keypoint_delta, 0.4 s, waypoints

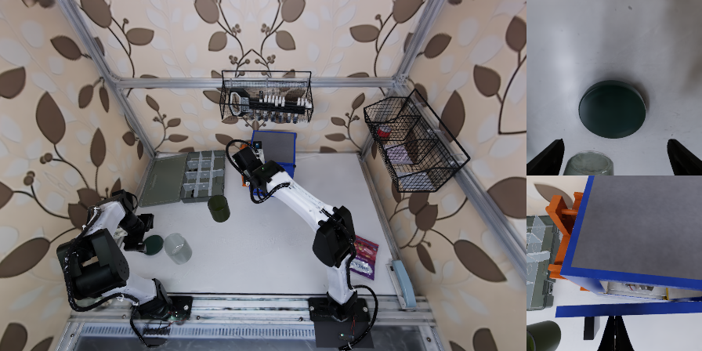R -27 668 554, 1 69 72, 100 -1 -1, 0. L -468 831 358, 1 100 0, -5 0 100, 93. Camera 895, -1 78 63, 100 2 0

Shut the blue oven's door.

R494496520519493507518492503 L501499499499501504499500495
